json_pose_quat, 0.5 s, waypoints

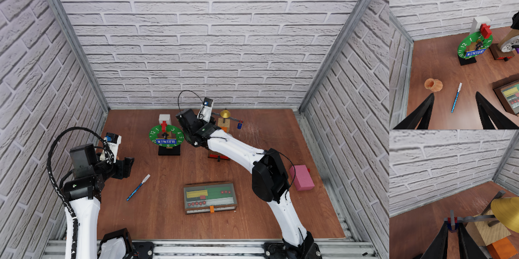R 501 -9 221, 87 -36 -34, -39 -92 -3, 17. L 272 319 239, 76 -17 -63, -21 -98 2, 73. Camera -108 50 896, 62 0 -79, 0 -100 0
{"right": {"position": [0.501, -0.009, 0.221], "rotation": [0.104, 0.801, -0.171, 0.565], "gripper": 0.017}, "left": {"position": [0.272, 0.319, 0.239], "rotation": [0.051, 0.898, -0.090, 0.428], "gripper": 0.073}}

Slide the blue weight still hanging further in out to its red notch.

{"right": {"position": [0.500, -0.011, 0.206], "rotation": [0.114, 0.807, -0.165, 0.556], "gripper": 0.030}, "left": {"gripper": 0.072}}
